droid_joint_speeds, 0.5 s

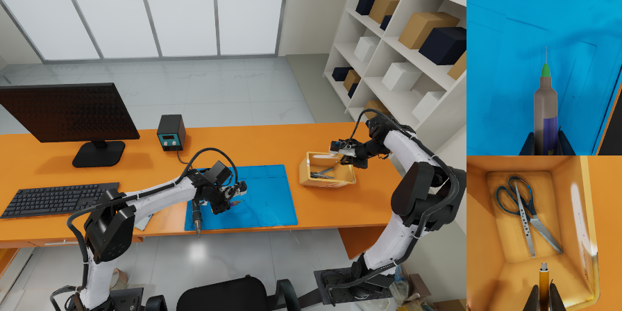R joints -20 110 93 -60 -18 -89, 412 -489 136, 33 22 -92, 91 -34 25, 8. L joints -50 124 97 -42 11 23, 300 0 56, 9 -37 -92, -96 -27 1, 17. Camera -78 -3 806, 64 -4 -76, -8 -100 -1

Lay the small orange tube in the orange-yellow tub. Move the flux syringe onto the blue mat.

[-0.02, 0.02, 0.01, 0.00, 0.00, -0.03, 1.00, 0.00, 0.00, 0.01, 0.00, 0.00, 0.00, 1.00]
